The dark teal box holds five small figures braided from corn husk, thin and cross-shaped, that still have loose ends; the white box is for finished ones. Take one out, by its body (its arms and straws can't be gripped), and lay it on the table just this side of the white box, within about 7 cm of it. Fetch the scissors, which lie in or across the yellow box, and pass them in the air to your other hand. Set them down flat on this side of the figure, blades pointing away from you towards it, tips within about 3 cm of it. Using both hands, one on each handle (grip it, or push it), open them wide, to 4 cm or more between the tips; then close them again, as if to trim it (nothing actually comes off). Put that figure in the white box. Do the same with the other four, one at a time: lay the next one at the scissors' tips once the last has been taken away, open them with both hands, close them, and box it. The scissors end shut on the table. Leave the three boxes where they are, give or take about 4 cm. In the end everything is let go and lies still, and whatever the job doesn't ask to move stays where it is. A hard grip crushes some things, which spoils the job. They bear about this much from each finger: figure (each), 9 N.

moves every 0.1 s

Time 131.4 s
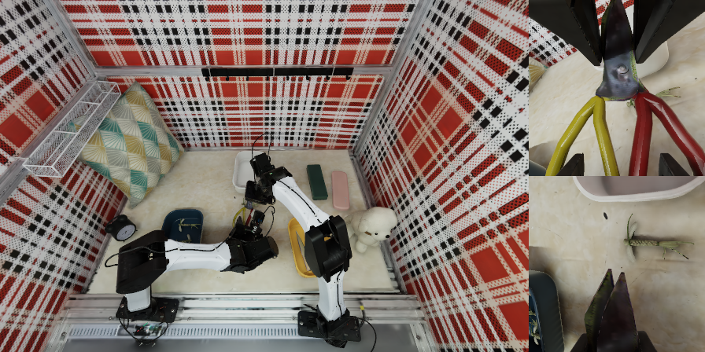C552 R484689366459588524591542500027 L481695347489534593588546494047

L499502499
R499498500
R499498500
R499498500
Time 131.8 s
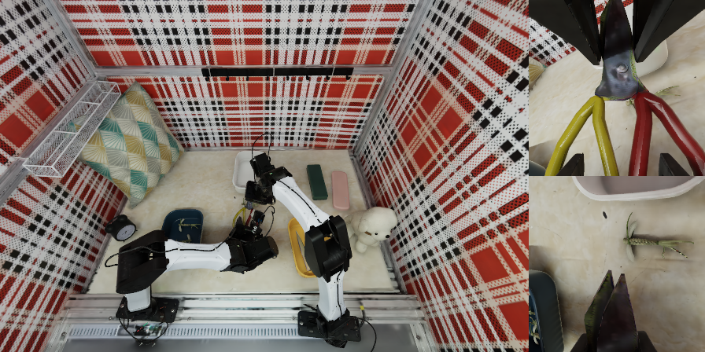C552 R484689366459588524591542500027 L481695347489535593588546493047

R499498500 L499500500501500501460
R499498500 L499500500501500501460
R500499501 L500498500502500500471
R500499502 L500498500501500500471
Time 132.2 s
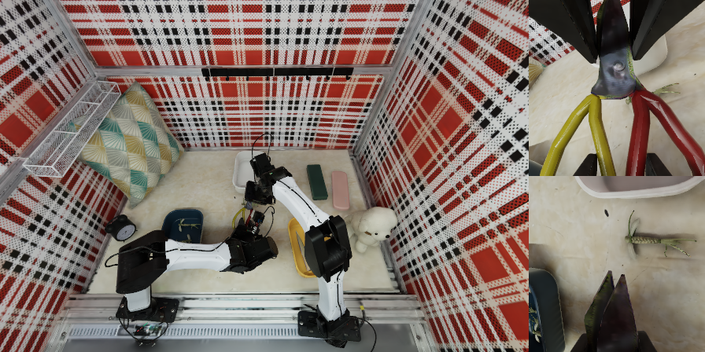C552 R484689366459588523591542500027 L481696347489535593588547493030

R500499502 L500498500501500500471
L500498500
R500499501 L500498500
hold
hold
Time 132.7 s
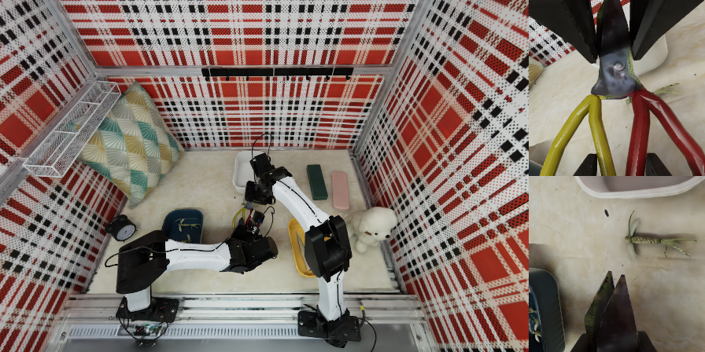C552 R484689366459588523591542500027 L481696347489535593588547493030

R500499501501501500530
R500498501501501500530 L500498500
R500499501501500500525 L500498500
L503494502502499498490
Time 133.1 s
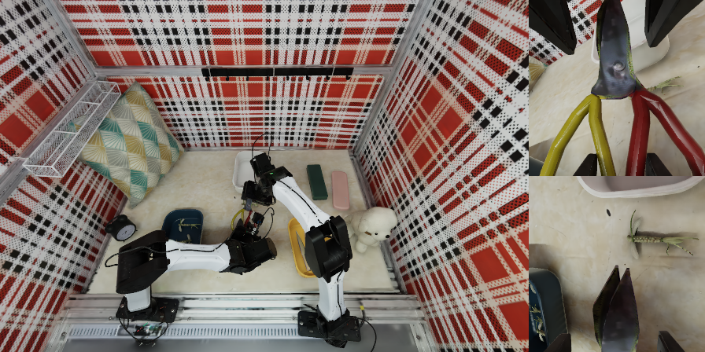C552 R484689365458588523590544499055 L479697346488536593586550492030

R509478493503498499500 L504493502502499497490
R517455484504498499500 L504493502502499497490
R538446477511496496500 L501504495495496491490
R556448475517495492500 L499514488489493485490
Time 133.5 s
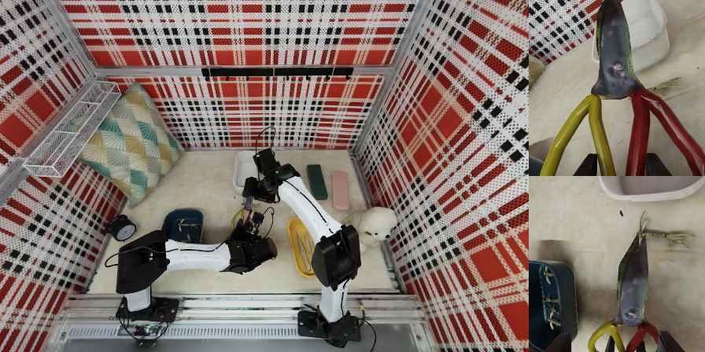C552 R487674361455584530589546505055 L480697346488538592588547492030

R574469481525496486500 L502529474477487473490
R582489491529497481500 L505542463468482465490
R578510495531499479500 L512542464466484463490
R570516497534500479500 L517539468469488465490
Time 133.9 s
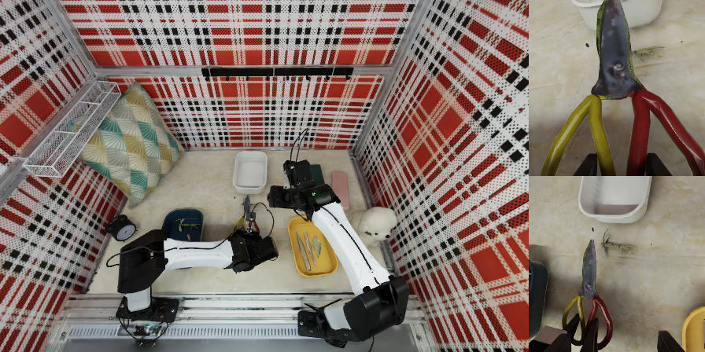C552 R509666353463579549593534515055 L481704341491560580598520496030

R553532492531502480474 L510528481479492477490
R539540491528504482474 L502517493488495486490
R523552492521505484485 L498509498494497493490
R513559492516505485500 L497504501497498496490
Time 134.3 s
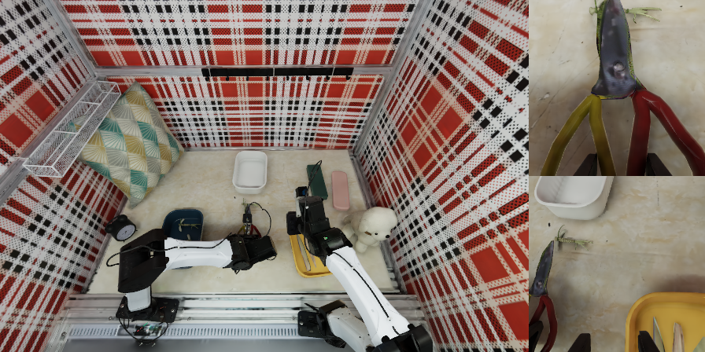C552 R523683343477570568597513519029 L483711337497573568600504500030

R504554487507501488500 L499500500499499497490
R503546481501498490500 L500499499500499497490
R504524490501499493500
R504512497502500495500 L498499499
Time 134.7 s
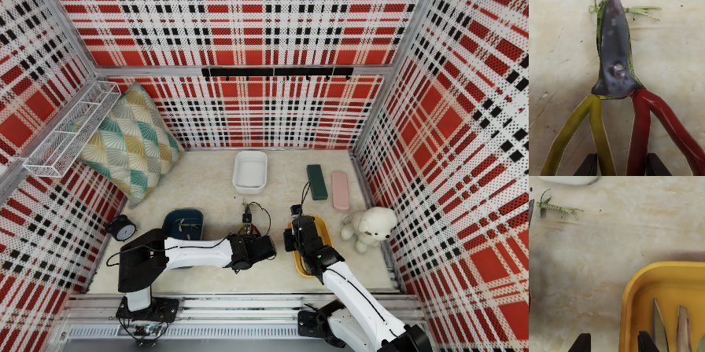C552 R522695337480571568597507522029 L483711337498573568600503500030

R505507502502501496500 L499498499
R505508502501501496500 L500497500
R505510500500501495500 L501495501
R505511500499501495500 L501496501
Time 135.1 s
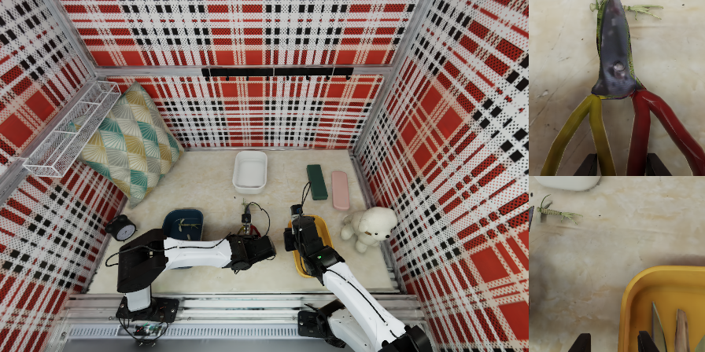C552 R523695337481569569598505521029 L483711337498573568600502500030

R504510499499501496500 L500498500
R503507500 L499500500
R502505500
R500502500
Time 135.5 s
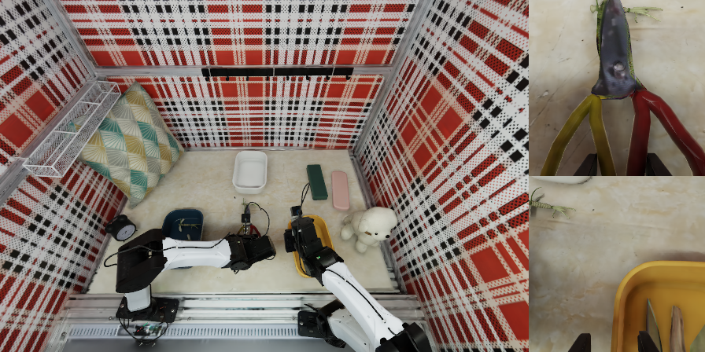C552 R524697337484570569598503521029 L483711337499573568600501501030

hold
hold
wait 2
L504505504502501498490
L509511507505502496490
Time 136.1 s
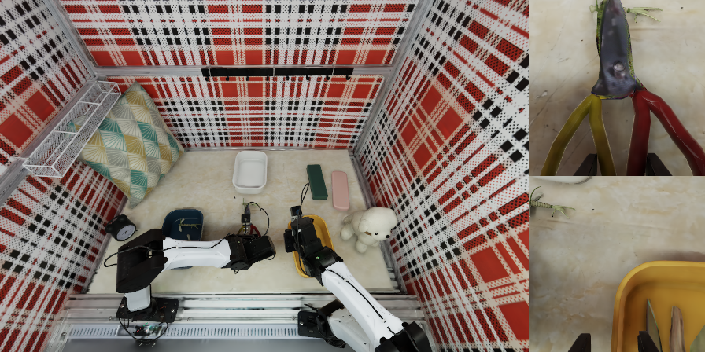C552 R524697337484570569598502521029 L483712337500573568600500501030

L507518507505502498490
L505523506504502500490
L502525505502501503490
L498528503501501505490
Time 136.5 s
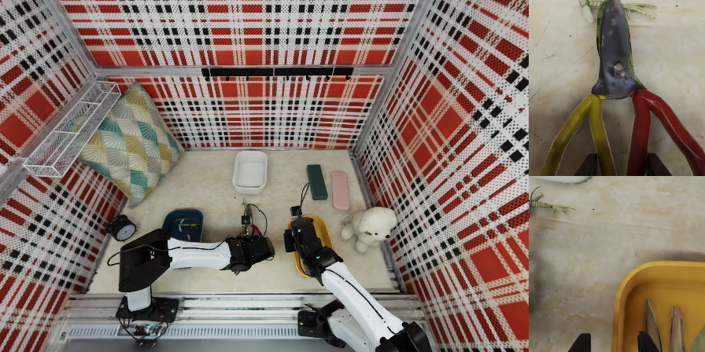C552 R524697337484570569598502521029 L484716338503572570600495500030

L495525502501501506490
L494521500501501506490
L494520500500501507490
L493520500500501508490
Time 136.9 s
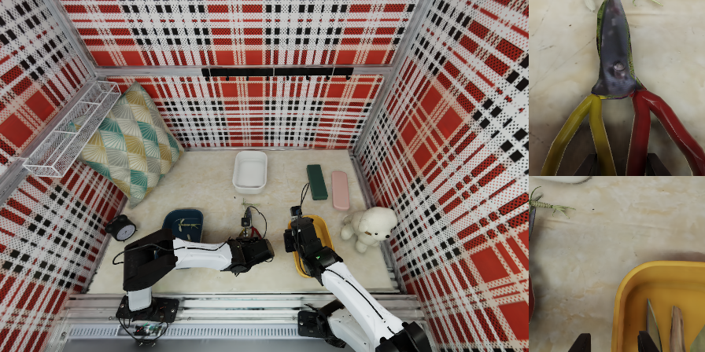C552 R524697337484570569598502521029 L483719338502572569600497500030

L493520500500501508490
L493518500500501507490
L493511500500500506514
L493505501501500506513
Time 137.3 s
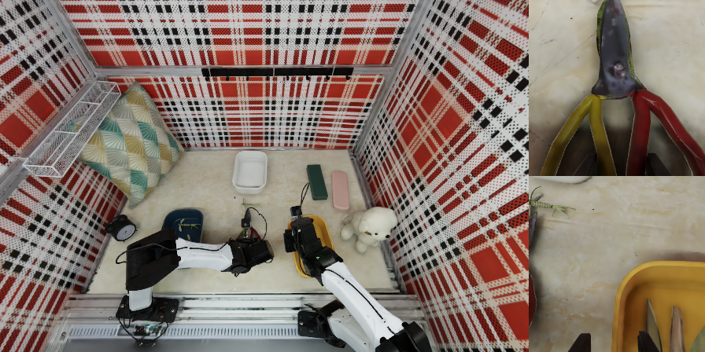C552 R524697337484570569598502521029 L483721337501572569600498500036

L500483502501503504512
L506461502502506503500
R500500500 L510454504505526501500
R500500501 L513456505509546499500
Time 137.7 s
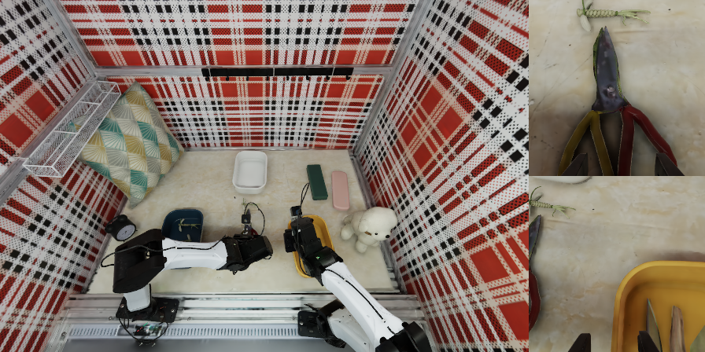C552 R524697337484570569598502521029 L484713338505571570600498494042

R492500506503503502500 L499481501509554502500
R484500512505506503500 L495500499509555504500
R463503517507507505500 L492511498504538504486
R450505521508508507500 L486514498500521503486
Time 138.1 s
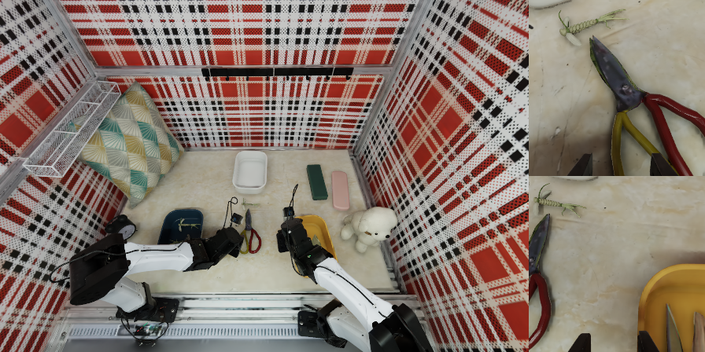C552 R518700338483571569598502521029 L474711339531569565589502455036

R448512517506507505500 L496507498500511501492
R453512515506506505500 L501503498500506500500
R466507512504504503500 L506501498500505499500
R475506508502501501500 L506500499500503499500
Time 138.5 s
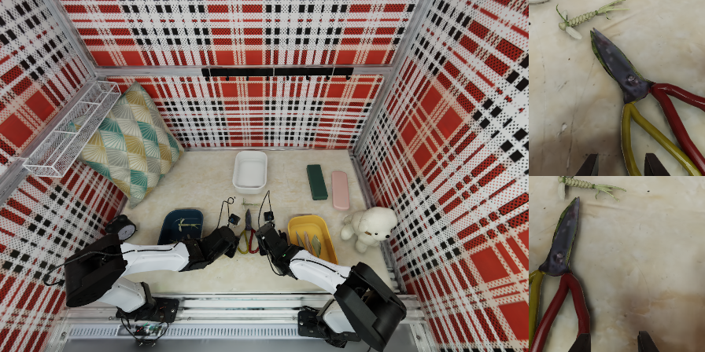C552 R502711338483572567597502523029 L471713339534570562586503450028

R486497508503501501500 L505501499
R493493508503502501500 L505501500
R498491508504503502500 L505501500
R499491508503503502500 L505501499
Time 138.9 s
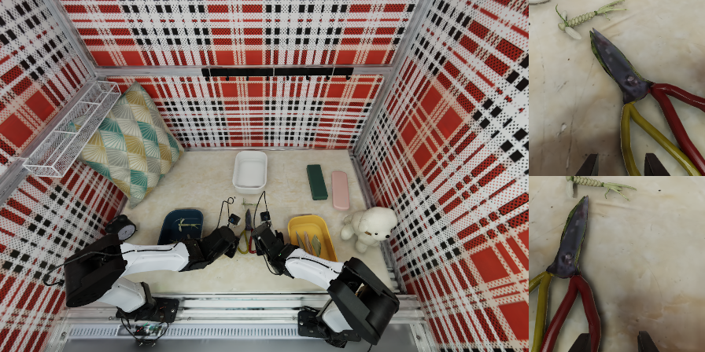C552 R499712339483573567597501524029 L471713339534570562586503450028

R499492507503503501500 L505501500
R499492507503503501500 L505501500
R499493506503502501500 L504501500
R500496504 L502502500
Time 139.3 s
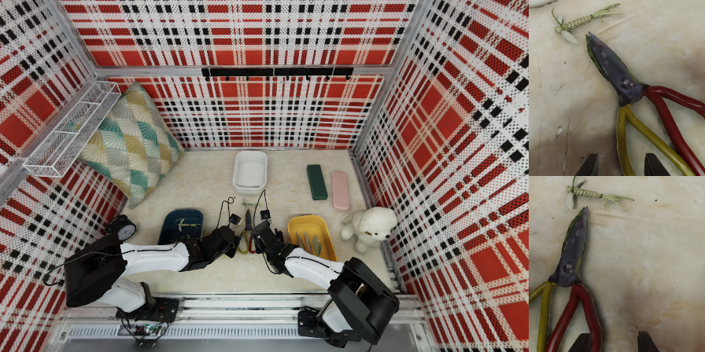C552 R499710340483571569598502522029 L472712339536570562586502448028

L501503500
L501503500
L500503500
L500502500
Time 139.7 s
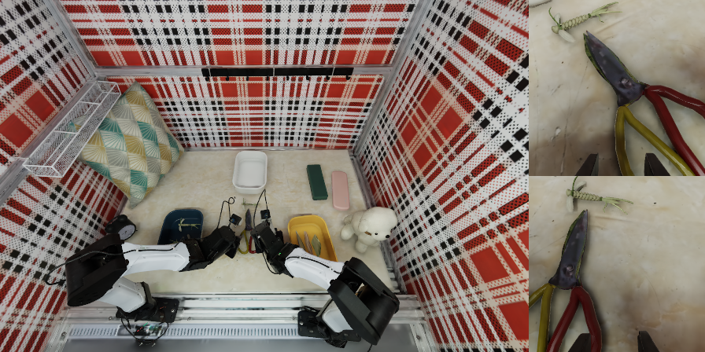C552 R499710341484570569598502521029 L472713339536570562585502448028

hold
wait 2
R491505502501501505500 L502501500500500499500
R482509504503501511500 L503502501501500498500
R480519502501501511500 L504505500
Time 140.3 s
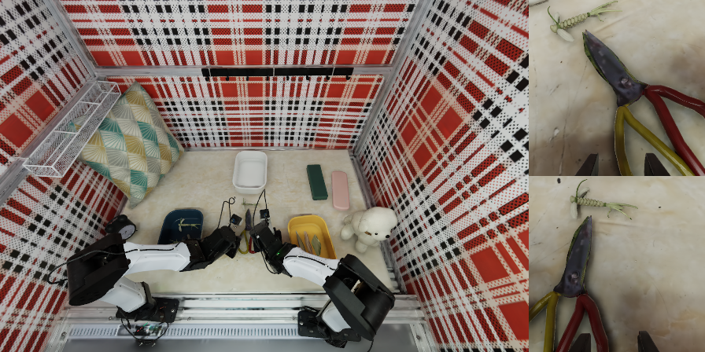C552 R497710342482569570598505520029 L472714339536570562585502448028

R482527496500500510500 L503507500500500497500
R488528493498499506500 L501509498
R492526492498498502500 L500511497
R496521492498498500500 L497511496499500499500
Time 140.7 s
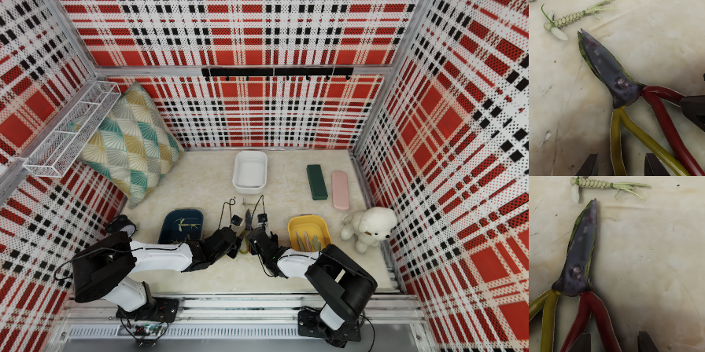C552 R493718342480568570598509519029 L473715339538569562585501447028

R498519490497498499500 L496511496498500500500
R501515490497498498500 L496507496
R502511491497498499500 L497505497
R502509492 L497504498
